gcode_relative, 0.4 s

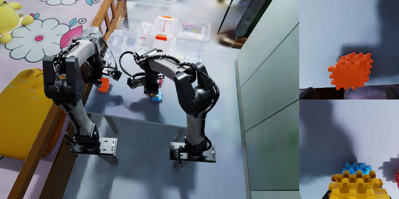R 274 -23 67, -3 -2 -100, 100 1 -3, 49. L 333 237 73, 1 0 -100, -98 20 -1, 93. Camera -167 -38 828, 46 3 -89, 6 -100 0

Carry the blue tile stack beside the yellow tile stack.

T1 G91 G1 X0.1 Y-0.3 Z-0.5 A0.0 B0.3 C0.2 S37.8
T2 G91 G1 X-0.5 Y0.7 Z-0.5 A0.0 B0.0 C0.0 S93.8
